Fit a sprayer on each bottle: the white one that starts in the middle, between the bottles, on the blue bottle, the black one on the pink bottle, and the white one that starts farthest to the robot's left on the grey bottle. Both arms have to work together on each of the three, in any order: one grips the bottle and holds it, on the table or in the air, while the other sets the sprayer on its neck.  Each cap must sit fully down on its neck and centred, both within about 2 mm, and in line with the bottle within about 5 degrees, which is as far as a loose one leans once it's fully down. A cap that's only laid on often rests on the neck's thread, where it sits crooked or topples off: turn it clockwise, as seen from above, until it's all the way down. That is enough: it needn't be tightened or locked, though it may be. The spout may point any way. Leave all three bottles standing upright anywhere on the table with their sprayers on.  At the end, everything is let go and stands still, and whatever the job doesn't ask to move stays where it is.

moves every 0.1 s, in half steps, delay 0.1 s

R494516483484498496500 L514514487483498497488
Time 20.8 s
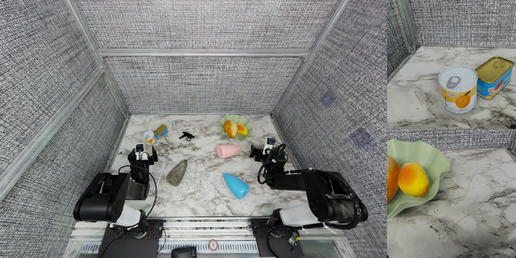C550 R598672363509533594600499490093 L427666356477511597597510522094

R486532467467496493500 L525530475466498495488
R481538453454496488495 L538538464454496492483
R476538448449494485495 L539550460443494491489
R471524449448492482495 L548554456437496490487
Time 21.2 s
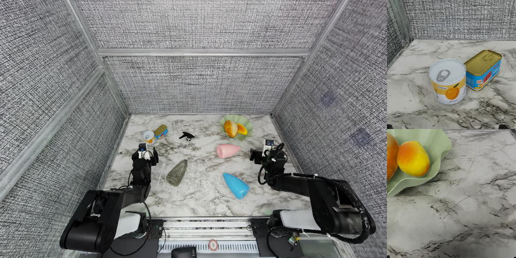C550 R596676359509546589600496492090 L433665354480520596598510518075

R469512448451492482500 L555548451436498492493
R469500448455492482500 L557534447442498493500
R471496449458492481500 L556522449445498492494
R473498450456492480500 L555518451448498491494
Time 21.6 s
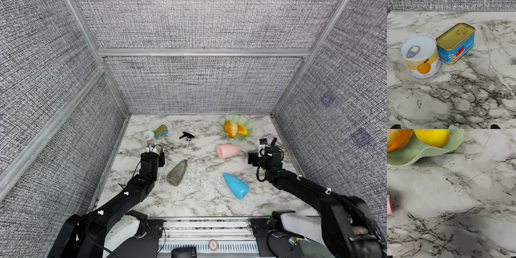C550 R590675353508562578599489499087 L445665350487543589599508511064

R473496450458492481500 L556510453450498490500
R469490448456490480500 L562508455451500489494
R468486443456488480500 L564512456449502490494
R476486450462490481500 L550518459456500493500
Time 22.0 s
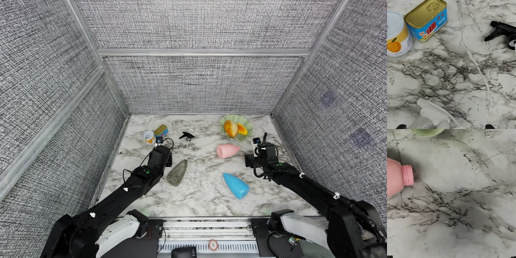C550 R583674348508576565598482509087 L458663346494561579600503505056

R471490445458490481500 L554522457452504491493
R468496438453490478500 L561526456448506491493
R462496437448488478495 L571528459442506488493
R464496437450488479495 L574532459440508489500
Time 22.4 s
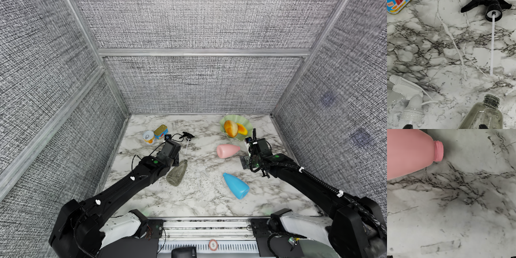C550 R575672343509586550595477522086 L469664343501576564600499500048

R471496433450490479500 L566540452437506490500
R472496432448490478500 L561544449436506492500
R471496433448488478500 L560544446436506492500
R469494432448488478500 L558542445436508492500
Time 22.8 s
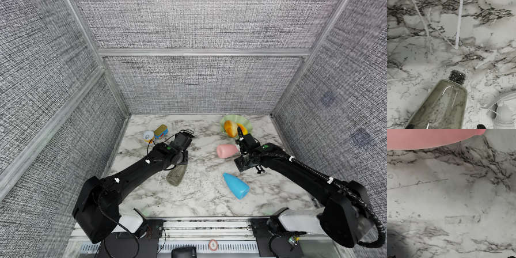C550 R567671337513594531590476536083 L481669340508591541600493496045

R471496429448486478500 L558538445436508492500
R469494428449486481500 L555536446436508492500
R485494441460492485500 L538524453450504495500
R484492447464492487500 L532522456455504498500
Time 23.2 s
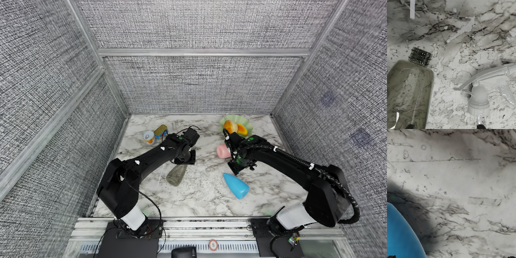C550 R560671331519597512584477548083 L491675337514598515599487494045

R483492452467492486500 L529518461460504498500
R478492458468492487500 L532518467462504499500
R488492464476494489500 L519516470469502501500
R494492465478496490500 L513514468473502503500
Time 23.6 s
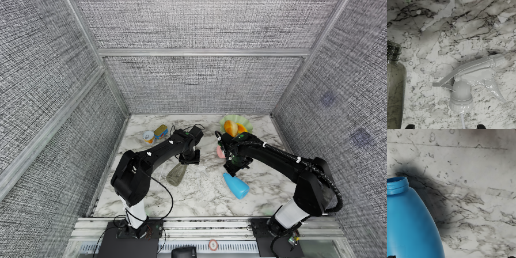C550 R556672328523597501581480555083 L497677335517599500598483494045

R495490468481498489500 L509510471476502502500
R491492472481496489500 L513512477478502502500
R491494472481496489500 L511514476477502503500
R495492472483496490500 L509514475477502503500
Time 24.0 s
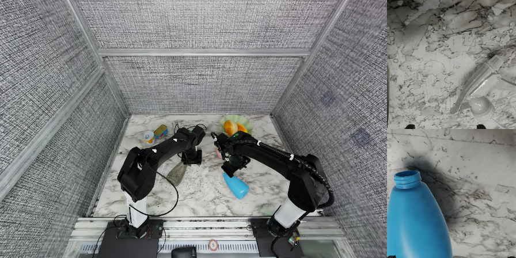C550 R553672326526597496579482558083 L499679335518598493598481495045

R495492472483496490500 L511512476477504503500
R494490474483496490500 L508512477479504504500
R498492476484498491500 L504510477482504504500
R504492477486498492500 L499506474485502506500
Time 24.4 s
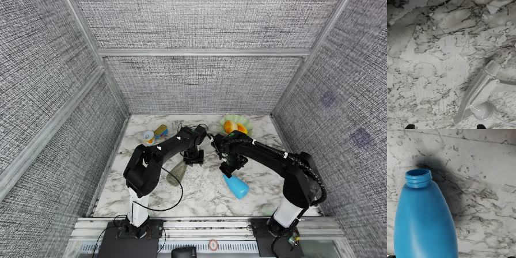C550 R551672325527596492578483561083 L502680335519597488598480495045

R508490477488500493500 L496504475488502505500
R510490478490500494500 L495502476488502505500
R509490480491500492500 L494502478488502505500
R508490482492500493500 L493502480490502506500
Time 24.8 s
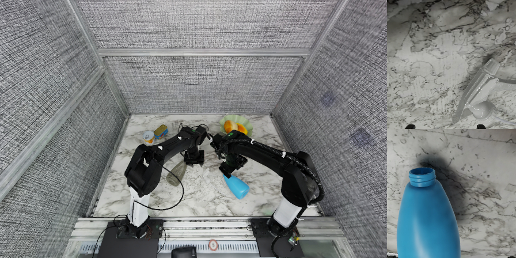C550 R551672325528596490578484561083 L502681334519597486598480495045

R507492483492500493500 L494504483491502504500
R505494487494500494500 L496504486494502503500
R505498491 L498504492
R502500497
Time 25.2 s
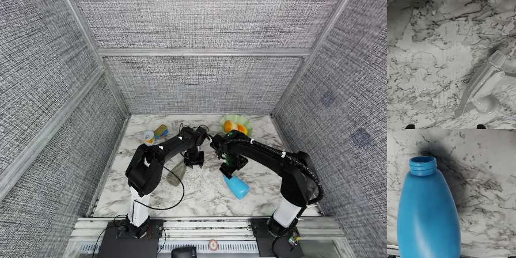C550 R551671323530595487577484562083 L502681332517597482598482495045

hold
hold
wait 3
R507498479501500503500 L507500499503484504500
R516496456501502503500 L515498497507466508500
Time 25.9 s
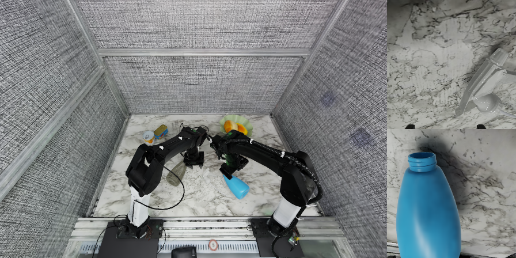C550 R552671322531594486577484562083 L502681331517597481598482495045

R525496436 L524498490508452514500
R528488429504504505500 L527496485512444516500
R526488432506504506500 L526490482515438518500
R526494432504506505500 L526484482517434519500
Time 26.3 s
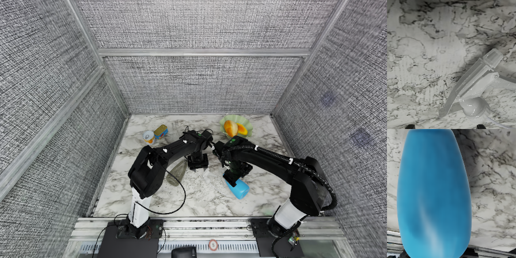C550 R555671312532594485577484562083 L507682327513598484599488511045

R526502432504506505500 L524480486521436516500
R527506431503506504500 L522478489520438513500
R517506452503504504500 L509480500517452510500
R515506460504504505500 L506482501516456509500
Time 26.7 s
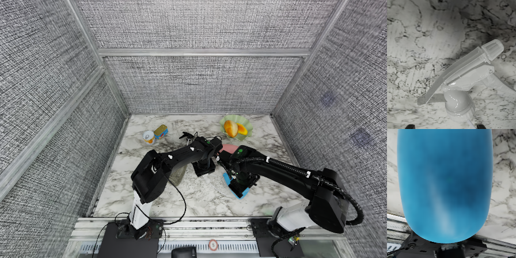C550 R560670301532594485577484561083 L512683321507599491594497534045

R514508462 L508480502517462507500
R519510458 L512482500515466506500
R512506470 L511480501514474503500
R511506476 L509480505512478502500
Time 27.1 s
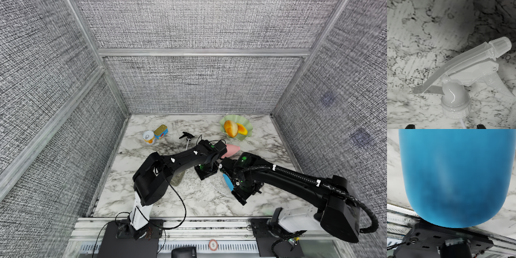C550 R562671295531594486577483561083 L514683319503600495588500547045

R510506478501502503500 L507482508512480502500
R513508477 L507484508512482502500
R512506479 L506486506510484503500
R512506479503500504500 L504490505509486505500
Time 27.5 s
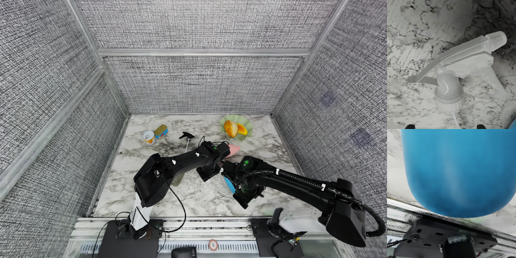C550 R563671292531594486578484561083 L516682318503600498585499552045

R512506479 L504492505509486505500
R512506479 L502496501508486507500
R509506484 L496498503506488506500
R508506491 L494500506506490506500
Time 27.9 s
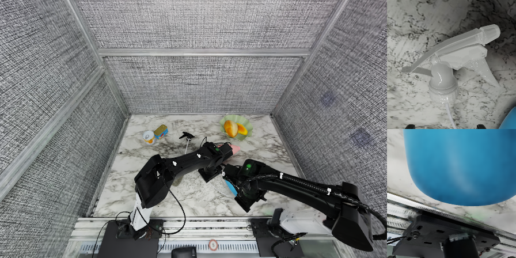C550 R564672290531594486577484561083 L518681317503600500584498555045

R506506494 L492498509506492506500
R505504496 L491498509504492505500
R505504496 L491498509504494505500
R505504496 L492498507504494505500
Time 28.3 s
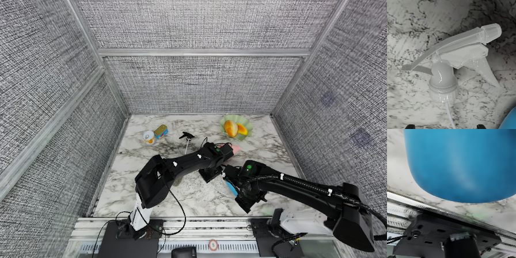C550 R564672289531594486578484561082 L519681317502600500583498556045

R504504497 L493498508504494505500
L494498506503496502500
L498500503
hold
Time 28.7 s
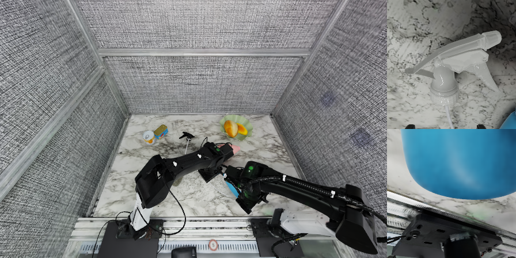C550 R565672289530594487578484561083 L518680318501600502581498558045

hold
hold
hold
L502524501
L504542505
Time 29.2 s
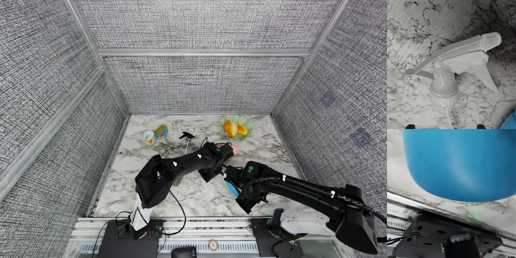C550 R565672289530595487578484561082 L518681318501600502581498558045

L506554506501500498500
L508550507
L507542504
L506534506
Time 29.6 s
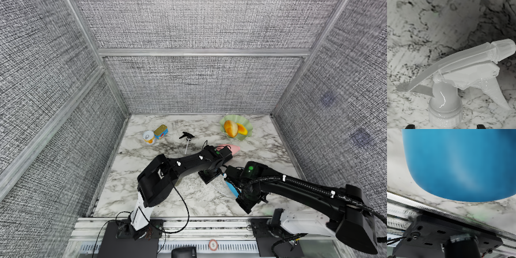C550 R565672289530595487578484561083 L518687318500600502581499558045

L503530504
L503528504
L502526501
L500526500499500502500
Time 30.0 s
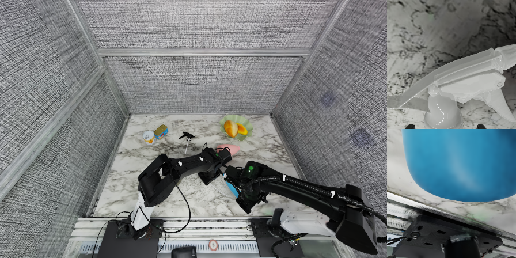C550 R565672289530595487578484561082 L518691318501600502581498558045

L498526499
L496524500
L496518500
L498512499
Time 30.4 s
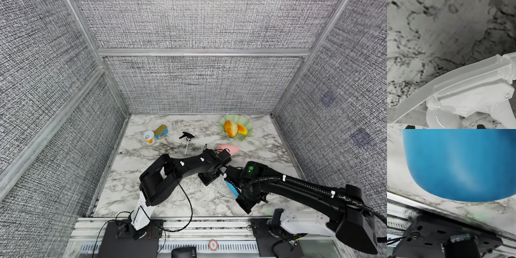C550 R565672289530595487578484561082 L517693318500600502581499558045

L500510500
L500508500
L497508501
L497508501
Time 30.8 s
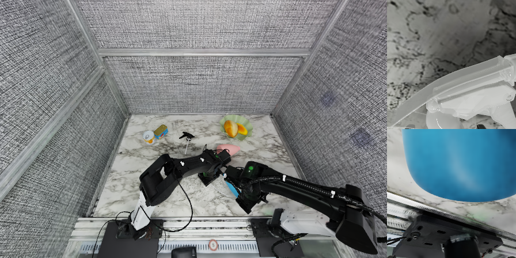C550 R565672289530595487578484561082 L518694318500600502581498558045

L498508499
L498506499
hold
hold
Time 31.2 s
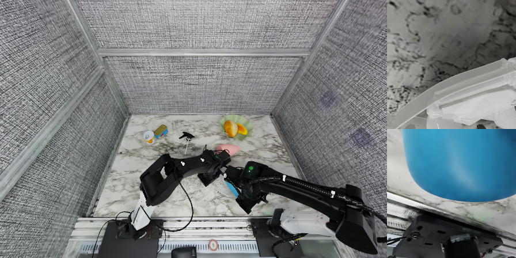C550 R565672289530595487578484561082 L517695318500600502581499558045

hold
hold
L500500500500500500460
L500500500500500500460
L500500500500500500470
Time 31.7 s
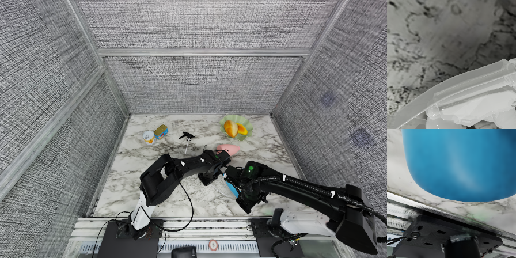C550 R565672289530595487578484561082 L517695318500600502581499558031

L500500500500500500470
L500500500500500500470
L495470497499502502490
L489440496500504504490
L485412494499506506490
L488412498500506504490
L491402504515516494490
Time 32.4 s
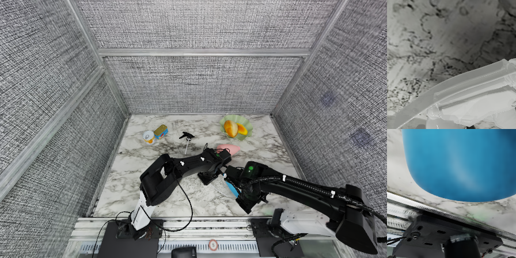C550 R565672289530595487578484561082 L516691317497600500581502558031

L492396507526526487490
L489388508536534481490
L489386508540540479490
R491494511491506504500 L488392505542544478490
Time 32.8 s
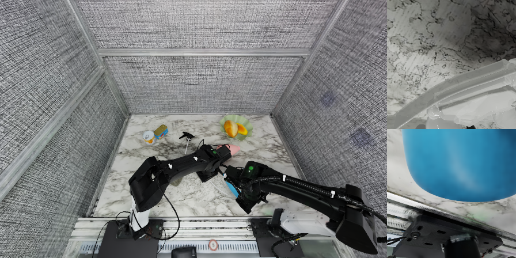C550 R565672289530595487578484561082 L514678318502599511586493550031

R483488522483514506500 L490398506544544479490
R473482535477520508500 L488400505546544480490
R468480541476522510500 L490400506547546481490
R468478541476522510500 L492398509550544480490
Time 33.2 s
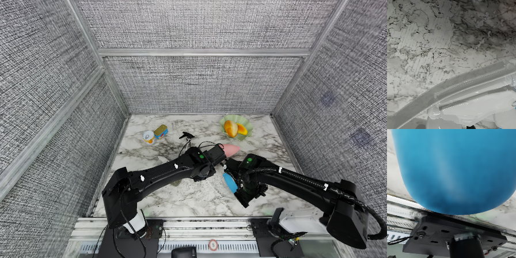C550 R563671293526594478584489554082 L510666318514595526593478530031

R470478541476524510500 L494398510550544480490
R466482552480520507500 L497402510552542481490
R463486562483516506500 L500404509552542481490
R472490546488510505500 L504424509543532485490
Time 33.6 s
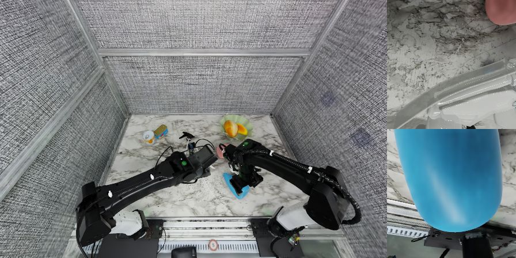C550 R558669302518593467591497542082 L506655318527587541594467507031

R470500550497498501500 L506422510543530485490
R468506553505488496500 L508420511546530484490
R470508550507486495500 L507430508538526485490
R472514546511480492500 L508418507545528482490
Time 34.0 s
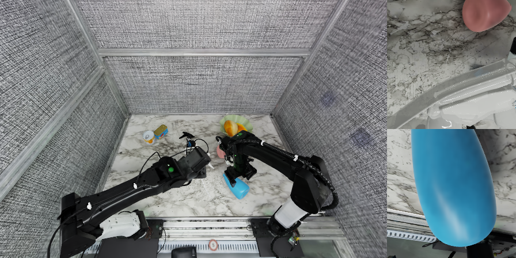C550 R554669311516593466592499540082 L504648319536579550593465489031

R474518543517474491500 L508410507550530480490
R467520546519470490500 L505408507557532479490
R465524549521468491500 L506398506560534479490
R465524547519470490500 L509396508563534478490
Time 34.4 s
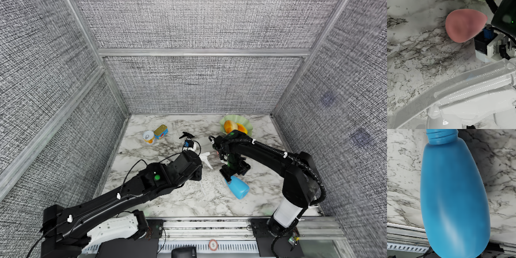C550 R550670316523594474587492549082 L503641319546567558589464471031

R466524545518470492500 L509396508563534478490
R473518535515478494500 L510398503564536476490
R484512525511486497500 L508396502564536476490
R489506519507492499500 L508390498565538474490
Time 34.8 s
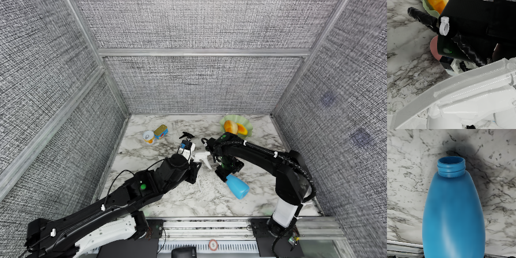C550 R546673319529594483580486558082 L501634319558550564581469450031

R491504516505494498500 L510386494567538475490
R489504515503494499500 L510386490567540475490
R490504513503494499500 L508386486568540474490
R491506511 L511400485554532477490
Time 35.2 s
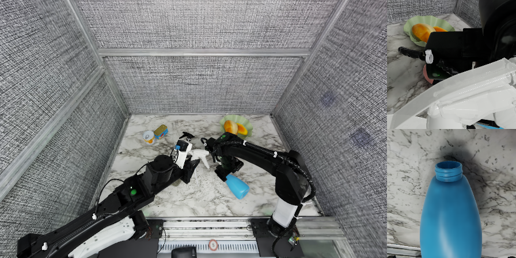C550 R546673320529594485579485559082 L500627320570532564571478433031

R494506506 L509402480551532478490
R496502503 L510404478551530478490
L502410480548528479490
L503416479543524481490
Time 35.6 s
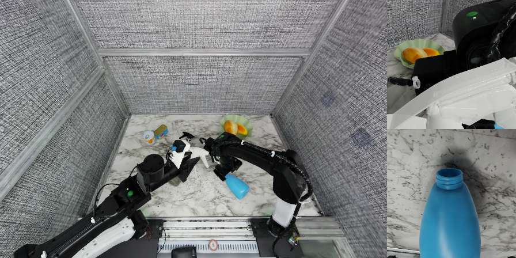C550 R545674321530594486578484561082 L501621321578519560563487423031

L501420482538520482490
L496430486535514483490
L489436491534510485490
L488438493533510486490
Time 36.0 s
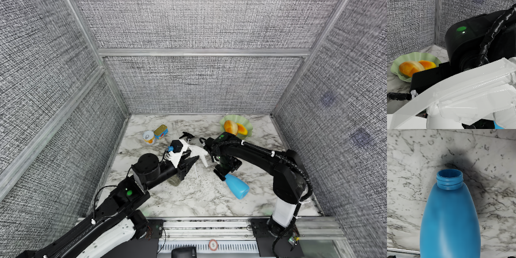C550 R545674321530594486578484561082 L500618321581512557558491419031

L488438493533510486490
L492438489530510487490
L497442485526510487490
L499442481525510489490
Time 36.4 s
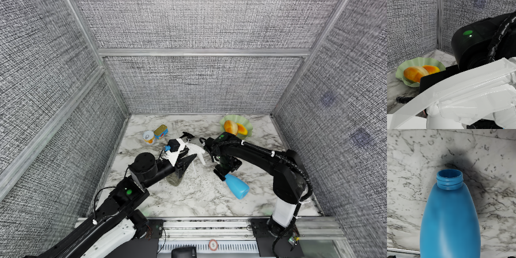C550 R545674321530594486578484561082 L498617323581508558558495419031

L498444483523508488490
L497446485523506488490
L497446485523506488490
L498452487519506490490
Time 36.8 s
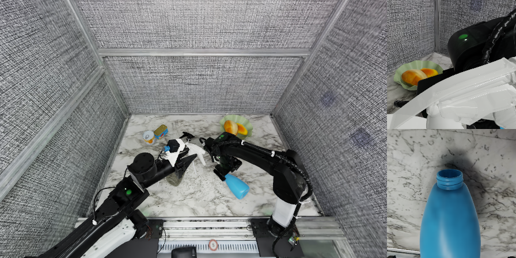C550 R545674321530594486578484561082 L499615322583505556556496418030

L498466492514504492490
L500482496506502497490
L501488498
hold
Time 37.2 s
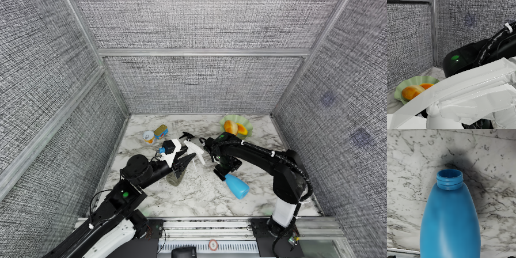C550 R545674321530594486578484561082 L498609320584497555555500416030

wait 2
R505530498502500501500
R508552498503500502500
R511568497504500505500
R506556501506500506500
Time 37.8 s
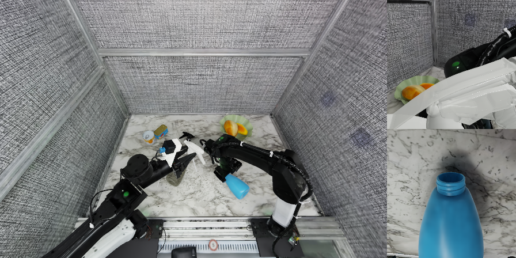C550 R546678320531594486577484561082 L498609320584497555555500416030

R504544505506500506500
R504536505506500506500
R512532500 L498504499
R513528498
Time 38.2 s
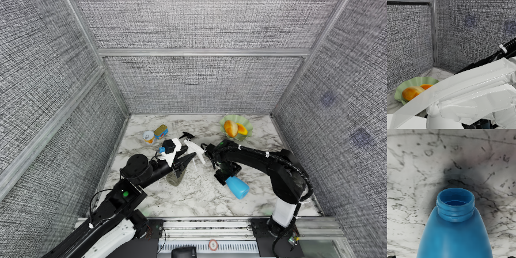C550 R547685320530594487577484561082 L498609320584497555555501416030

R512522500501500503500
R506514501
R509514500
R514516496500500500500
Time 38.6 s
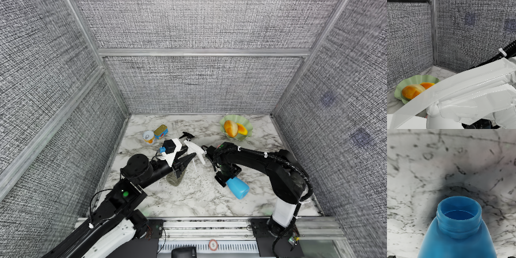C550 R547688319530595487577484562082 L498609320584498555555500416030

R518520492
R515514494
R513510498
R508506502
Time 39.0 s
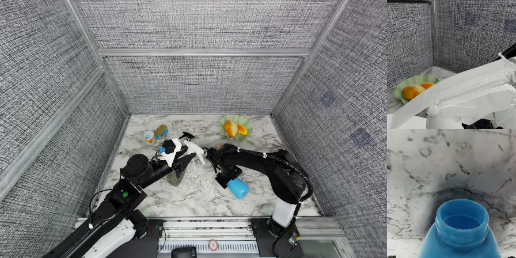C550 R548690318531594487577484562082 L498609320584498555555500416030

R509504500
R509504500
R510504499
R509502500
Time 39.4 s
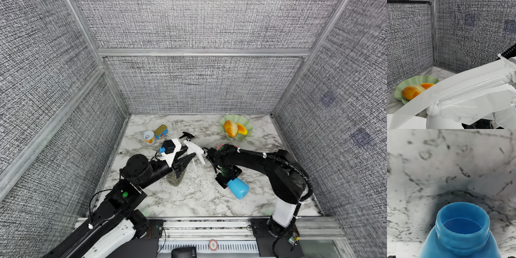C550 R549691318530594487577484562082 L498609320584498555555500416030

R506498501
R501496503
R499494502
R499494502
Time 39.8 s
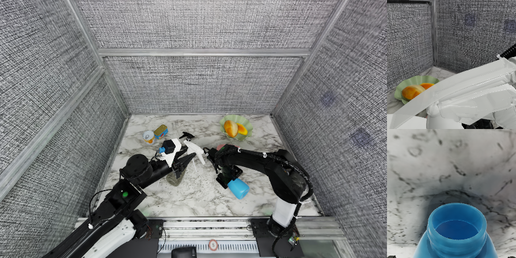C550 R550691318530594486577484562082 L498609320584498555555500416030

hold
hold
hold
hold
R500500500498500499460
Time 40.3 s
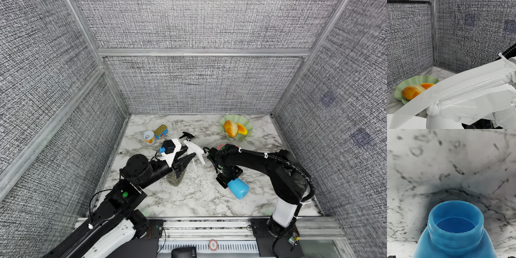C550 R549691318530595487577484562082 L498609320584498555555500416030

R500500500498500499460
R500500500498500499460
R500500500498500499460
R500500500498500499460
